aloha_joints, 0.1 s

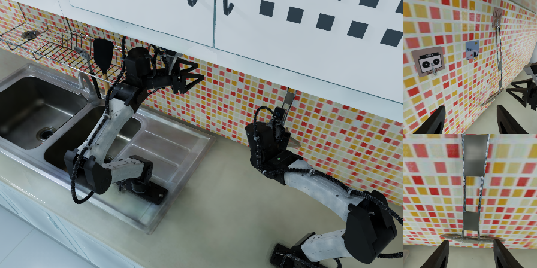R joints 65 70 53 -10 61 24, 267 -80 278, 97 3 -22, 3 -100 1, 51. L joints 3 44 61 -18 47 0, 238 198 421, 71 -71 -1, -71 -71 2, 61. Camera -441 -187 994, 59 32 -74, 48 -88 0
[0.045, 0.762, 1.063, -0.316, 0.826, -0.006, 0.64, 1.142, 1.221, 0.927, -0.176, 1.058, 0.411, 0.55]

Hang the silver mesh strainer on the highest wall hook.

[0.045, 0.762, 1.063, -0.316, 0.826, -0.006, 0.65, 1.207, 1.184, 0.983, -0.354, 1.125, 0.507, 0.55]
